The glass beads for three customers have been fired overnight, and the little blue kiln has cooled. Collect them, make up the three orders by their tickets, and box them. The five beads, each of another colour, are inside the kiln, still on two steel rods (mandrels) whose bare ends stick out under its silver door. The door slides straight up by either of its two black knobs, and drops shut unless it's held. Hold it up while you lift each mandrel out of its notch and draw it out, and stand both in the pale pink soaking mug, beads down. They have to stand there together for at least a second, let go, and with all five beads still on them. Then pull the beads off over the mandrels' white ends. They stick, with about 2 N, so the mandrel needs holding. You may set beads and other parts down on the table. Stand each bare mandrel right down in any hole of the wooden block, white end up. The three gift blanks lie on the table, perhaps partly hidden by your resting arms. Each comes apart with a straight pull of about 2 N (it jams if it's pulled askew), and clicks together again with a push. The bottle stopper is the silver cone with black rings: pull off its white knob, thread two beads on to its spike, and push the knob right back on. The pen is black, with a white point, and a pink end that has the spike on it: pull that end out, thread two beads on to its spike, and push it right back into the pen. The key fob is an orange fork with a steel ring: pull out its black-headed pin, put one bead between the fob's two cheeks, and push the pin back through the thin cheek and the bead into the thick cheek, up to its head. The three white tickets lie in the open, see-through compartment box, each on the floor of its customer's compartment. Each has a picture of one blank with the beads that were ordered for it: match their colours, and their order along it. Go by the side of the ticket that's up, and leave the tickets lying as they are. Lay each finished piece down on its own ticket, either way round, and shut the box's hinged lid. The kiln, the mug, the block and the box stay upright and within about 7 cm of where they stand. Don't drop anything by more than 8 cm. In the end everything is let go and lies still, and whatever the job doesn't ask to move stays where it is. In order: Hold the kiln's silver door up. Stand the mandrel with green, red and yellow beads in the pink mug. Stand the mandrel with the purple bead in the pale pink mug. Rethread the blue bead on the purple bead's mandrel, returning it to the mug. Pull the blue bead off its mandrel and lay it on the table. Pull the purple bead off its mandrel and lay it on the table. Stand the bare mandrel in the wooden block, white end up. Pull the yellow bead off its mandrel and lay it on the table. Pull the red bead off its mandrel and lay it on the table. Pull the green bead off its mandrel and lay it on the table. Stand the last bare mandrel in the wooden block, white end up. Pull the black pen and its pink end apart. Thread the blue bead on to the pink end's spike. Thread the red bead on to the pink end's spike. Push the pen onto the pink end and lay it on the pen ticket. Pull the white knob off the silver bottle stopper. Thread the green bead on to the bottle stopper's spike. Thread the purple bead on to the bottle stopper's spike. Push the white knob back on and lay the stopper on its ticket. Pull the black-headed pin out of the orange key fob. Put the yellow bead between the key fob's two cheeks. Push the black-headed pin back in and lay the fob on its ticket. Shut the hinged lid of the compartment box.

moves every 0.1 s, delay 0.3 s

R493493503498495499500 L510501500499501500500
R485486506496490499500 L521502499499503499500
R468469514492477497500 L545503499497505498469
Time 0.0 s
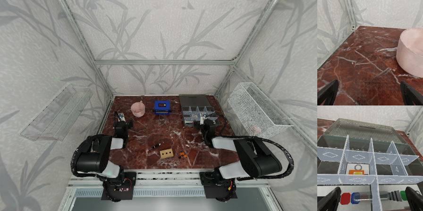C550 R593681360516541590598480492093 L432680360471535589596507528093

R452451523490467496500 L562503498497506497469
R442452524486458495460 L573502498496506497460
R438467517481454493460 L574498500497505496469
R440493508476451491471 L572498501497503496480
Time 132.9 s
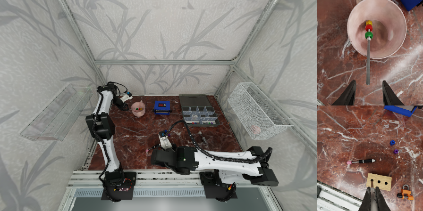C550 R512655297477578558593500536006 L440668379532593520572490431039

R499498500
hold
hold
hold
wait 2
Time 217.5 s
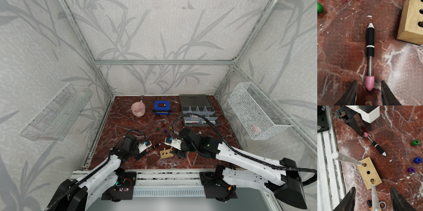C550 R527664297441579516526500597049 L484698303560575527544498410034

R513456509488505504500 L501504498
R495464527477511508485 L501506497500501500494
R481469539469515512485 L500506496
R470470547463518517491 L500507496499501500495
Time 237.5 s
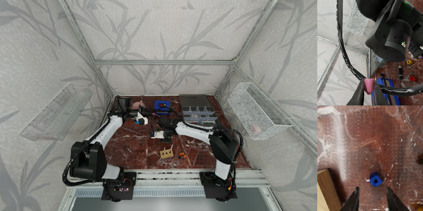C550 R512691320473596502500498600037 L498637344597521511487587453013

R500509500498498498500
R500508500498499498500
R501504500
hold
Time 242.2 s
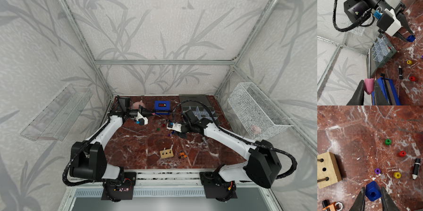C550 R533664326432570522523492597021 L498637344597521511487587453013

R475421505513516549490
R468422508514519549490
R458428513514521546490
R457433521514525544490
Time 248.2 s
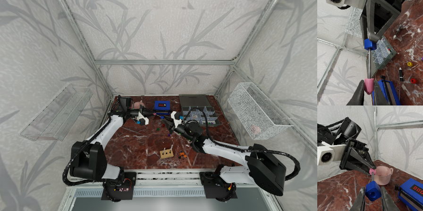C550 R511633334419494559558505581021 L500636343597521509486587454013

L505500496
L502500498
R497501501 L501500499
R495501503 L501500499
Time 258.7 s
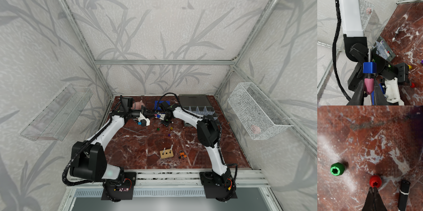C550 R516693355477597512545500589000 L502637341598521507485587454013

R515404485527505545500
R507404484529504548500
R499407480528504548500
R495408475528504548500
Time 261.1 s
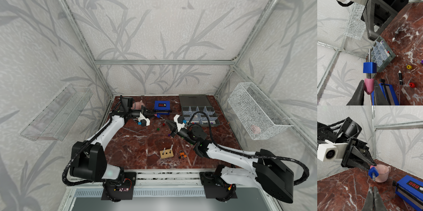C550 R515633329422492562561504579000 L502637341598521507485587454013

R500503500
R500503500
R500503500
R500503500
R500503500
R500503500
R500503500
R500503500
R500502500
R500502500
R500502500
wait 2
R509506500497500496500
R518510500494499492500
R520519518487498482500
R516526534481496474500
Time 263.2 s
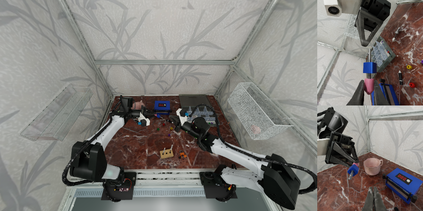C550 R523634343425513565566502575013 L502637341598521507485587454013

R498586503468488457506
R499584498469489457500
R500584493471490457500
R500584489471492456500
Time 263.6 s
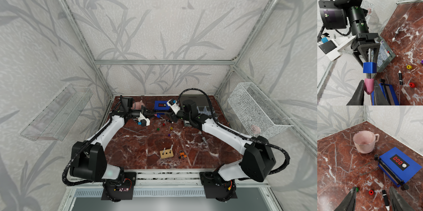C550 R519656358437563546559500581047 L502637341598521507485587454013

R502578483475493461500
R506569481478495466500
R513552480484497476500
R513536483490498485500
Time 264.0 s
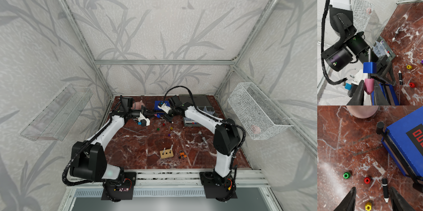C550 R514677362460588527554499584047 L502637341598521507485587454013

R512526484494498491500
R507523487496498494500
R506527487495498495500
R504527488496498496500
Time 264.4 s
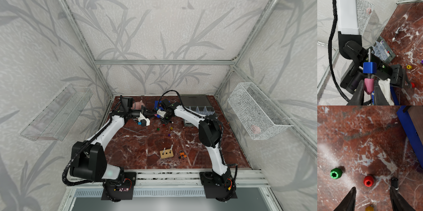C550 R516690359476595517553498585047 L502637341598521507485587454013

R503528488496498496500
R504529488495498496500
R503523489496498497500
R503519488496498497500
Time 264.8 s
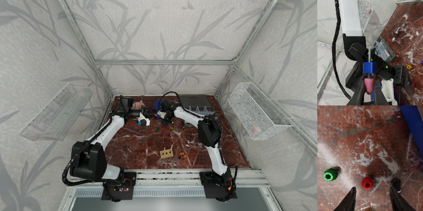C550 R516694359477596517553498585047 L502637341598521507485587454013

R504514488496498497500
R503512488496498497500
R504512487495498496500
R504512487495498496500
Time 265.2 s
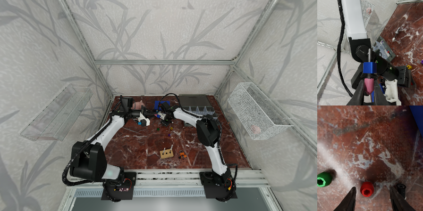C550 R516697359477596517553498585047 L502637341598521507485587454013

R504511487495498496500
R504509489496498497500
R503506492497499498500
R502502496
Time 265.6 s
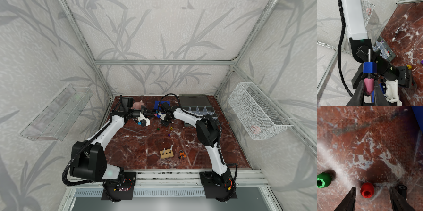C550 R516698358477596516553498585047 L502637341598521507485587454013

hold
hold
R500500499499500500491
R500500499499500500491
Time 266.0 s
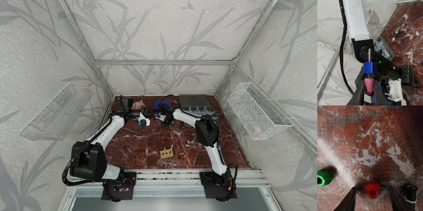C550 R517699357479597514552499586047 L502637341598521507485587454013

R499499500499500500486
R499499502500500500490
R499499503501500500464
R498499503501500500469
R498499503501500500481
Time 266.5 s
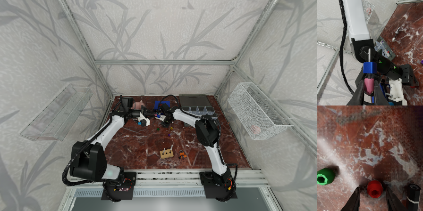C550 R517700356479597512551500586025 L502637341598521507485587454013

R499499503501500500481
R498499503501500500481
R499499503
R499499503
R499499502
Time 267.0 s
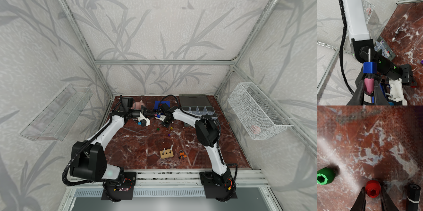C550 R517700356479597512551500586020 L502637341598521507485587454013

R499499502
R499499502
R499499502
R499499502
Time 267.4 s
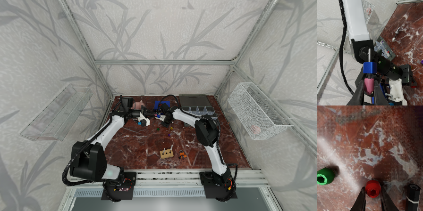C550 R517700356479597512551500586020 L502637341598521507485587454013

R499499502
R499499502
R499499502
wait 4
R499485500
R500471500
R501463499
R503462496
R511455488504501508490
R518445483508501516490
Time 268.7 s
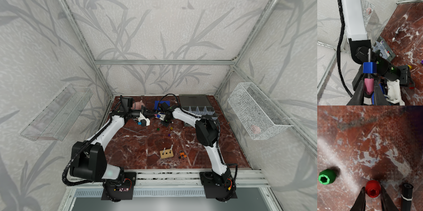C550 R516695358479597514551499586020 L502637341598521507485587454013

R525425476516502528490
R522406482524503539490
R517399483529503545490
R510398482530502548490
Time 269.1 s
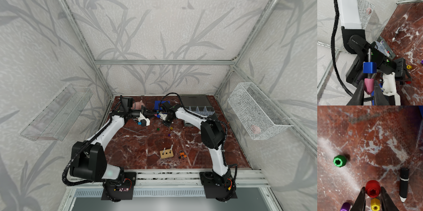C550 R522686351473595516552501585020 L502637341598521507485587454013

R502403477530502549490
R500406471529502549490
R491412466529503549490
R486413464530503549490
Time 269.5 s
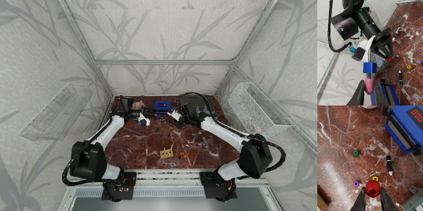C550 R531660342441570541557499582020 L502637341598521507485587454013

R470431466530504547490
R459446469529506546490
R466458489522507536490
R481458508516509528490
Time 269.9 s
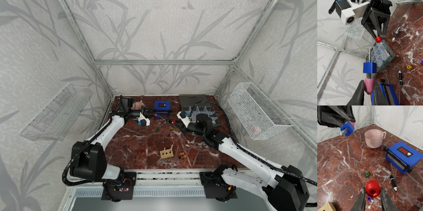C550 R528644329422529555558501582020 L502637341598521507485587454013

R493451520513509523490
R496453519510506518490
R497458512508503515490
R500462507507502513490
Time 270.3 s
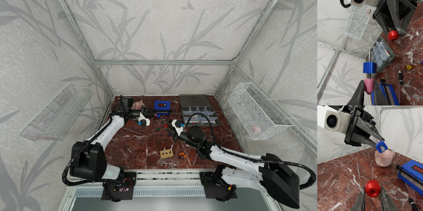C550 R516644326420508559559502580020 L502637341598521507485587454013

R504468503506502511490
R504472502505502510490
R504473501504501509490
R504474501504501509490
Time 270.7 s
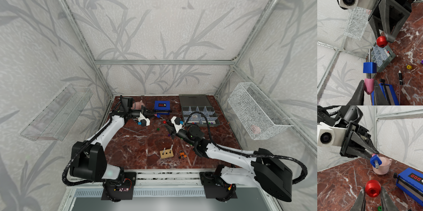C550 R514640329420502560560502580020 L502637341598521507485587454013

R504477501504501508490
R504480500504501506490
R503486499503500504490
R502491499
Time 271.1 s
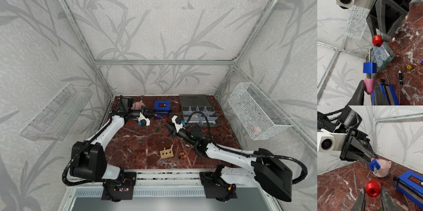C550 R514637330421498561561504579020 L502637341598521507485587454013

R501497499
hold
R499503499
R499503499
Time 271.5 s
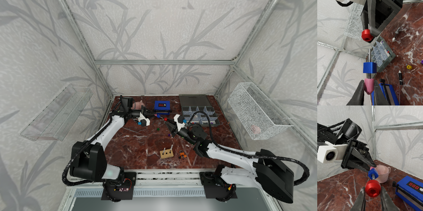C550 R515633330422492562561504579020 L502637341598521507485587454013

R499503500
R499503500
R500503500
R500503500
R500503500
R500503500
R499503500
R499503500
R500502500
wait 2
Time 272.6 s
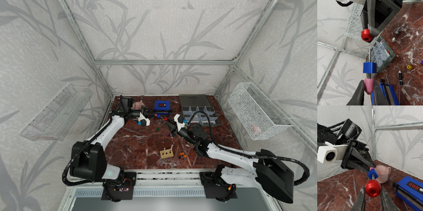C550 R515633330422493562561504579020 L502637341598521507485587454013

hold
hold
hold
R499502501
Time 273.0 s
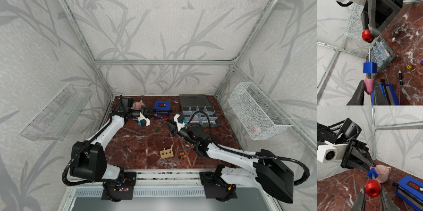C550 R515633330421493561561504579020 L502637341598521507485587454013

R498503502
R498504502
R497505503
R497505504
R497505504
R498502503
R498499502
R499498501
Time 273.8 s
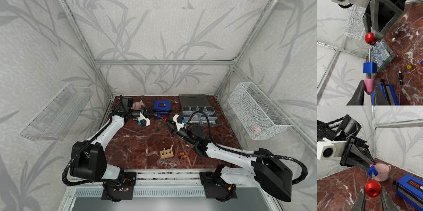C550 R514636331421495562561504579020 L502637341598521507485587454013

R499498501
hold
hold
hold
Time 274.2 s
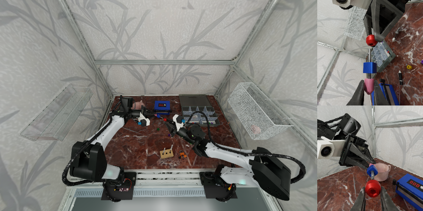C550 R514636331421494562561504579020 L502637341598521507485587454013

hold
hold
hold
hold
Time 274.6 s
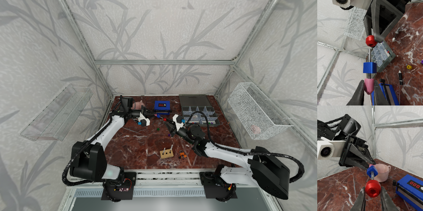C550 R514636331421493561561504579020 L502637341598521507485587454013

hold
hold
L503500499
L505500497500502500490
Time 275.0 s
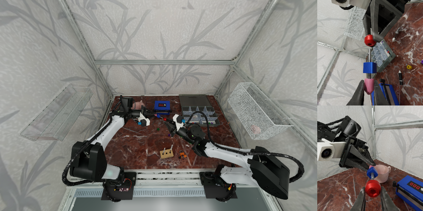C550 R514635331421493561561504579020 L502637341598521507485587454013

L506500496
L507500495
L507500495500503500490
L506500495
L506500495
L508500494500503500490
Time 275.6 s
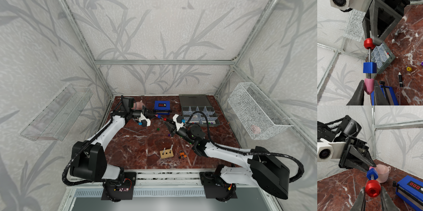C550 R514635331421493561561504579020 L504636340598521504484587454013

L508500494
L505500496
L502500498
R498501502 L502501499
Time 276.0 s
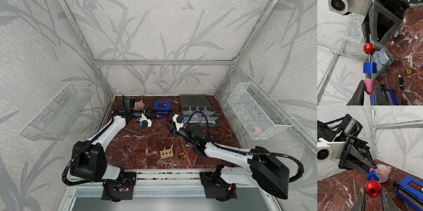C550 R514636331421493561561504579020 L506636339598521502483587455013

R496502503 L502500498
R494502503 L502500499
R492503504 L501501499
R491503504
R492503505
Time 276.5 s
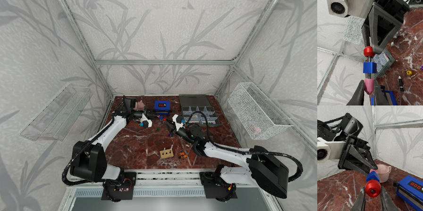C550 R513636331421493561561504579020 L506636338598521502482587455013

R495503503
R497502502
R498501501
R498501501
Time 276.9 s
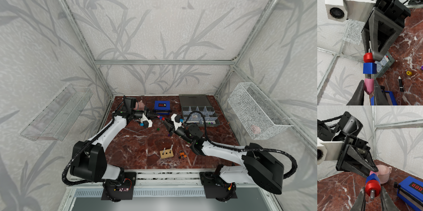C550 R512637333421492561561504579020 L506636338598521501482587455013

R498501501
R498501501
R498501500
hold
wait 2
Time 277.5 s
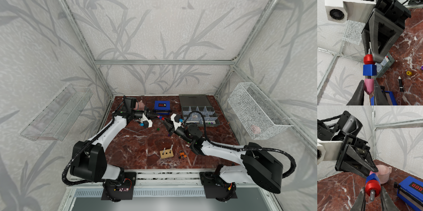C550 R511637333421493561561504579020 L506636338598521501482587455013

hold
R499501500500500500514
R500500500
R500500500500500500517
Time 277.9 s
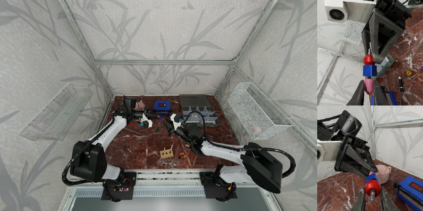C550 R511637333422493562562504579020 L506636338598521501482587455013

R501499500500500500506
R514497490
R526495480
R537496476500499499500
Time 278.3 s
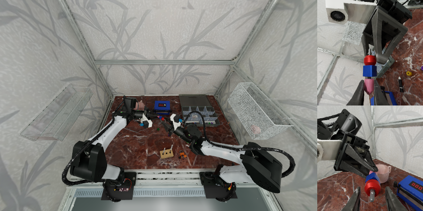C550 R511637333422493562562504578037 L506636338598521501482587455013

R540499478499499498500
R534515501495498491500
R527531520491495485500
R520548543486492478500
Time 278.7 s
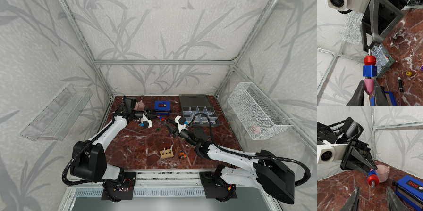C550 R520632327422490562562504578037 L506637338598521501482587455013

R512551553484489475500
R505554554483485473500
R501559548483483472500
R497571536481482471500
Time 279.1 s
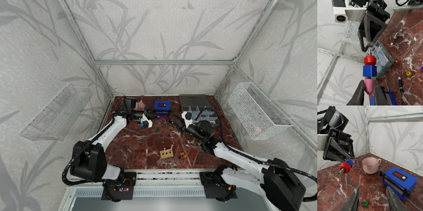C550 R530640342424509564564501577037 L506637338598521501482587455013

R495581526480483470500
R491590512480485472500
R489594504482488474500
R492584501486492482500
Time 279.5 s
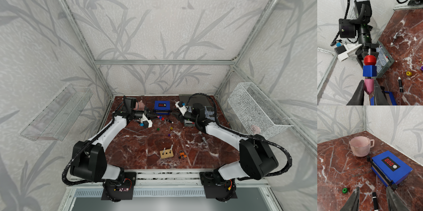C550 R530657363424540552556497583037 L506637338598521501482587455013

R495572504492495488500
R500550503496498494500
R501532503
R500513503
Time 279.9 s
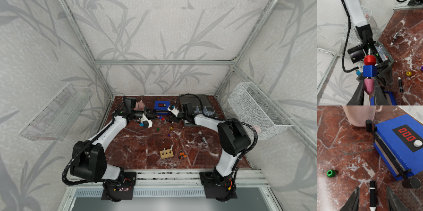C550 R526685366431563537547500588037 L506637338598521501482587455013

R500504502
R501505499
R502506497
R502507496
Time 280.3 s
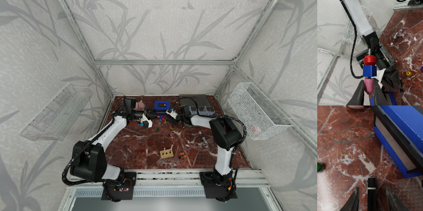C550 R526691367433564537547499588037 L506637338598521501482587455013

R502507496
R502508496
R502507495
R501506495
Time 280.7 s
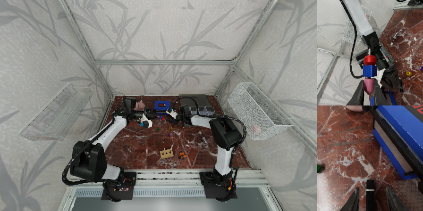C550 R526691368433564537547498588037 L506637338598521501482587455013

R501504495
R500502497
R499500498
R499499498
